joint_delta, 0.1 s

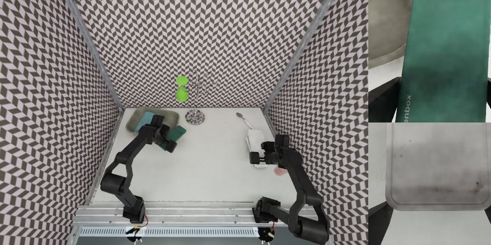R joints -16 66 46 -46 -5 -11, 252 -361 103, 40 -3 -92, -7 -100 0, 81. L joints -14 93 69 -42 8 18, 359 186 109, 34 -24 -91, -56 -83 0, 68. Camera -124 69 877, 64 1 -77, 0 -100 -1

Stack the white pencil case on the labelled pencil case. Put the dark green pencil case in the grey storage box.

R427512497503458399481 L529593602497482422459
